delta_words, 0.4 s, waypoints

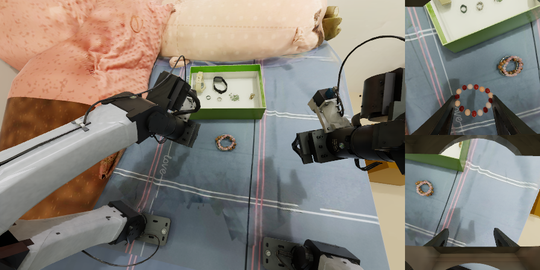R 239 415 165, -8 92 38, 98 2 17, 82. L -90 469 235, 18 94 30, 91 -4 -42, 62. Camera 565, -8 90 43, 100 8 0

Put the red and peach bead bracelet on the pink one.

R right 0 tipaway 0 open 1 L right 76 up 5 near 7 cw 6 tipright 1 close 5
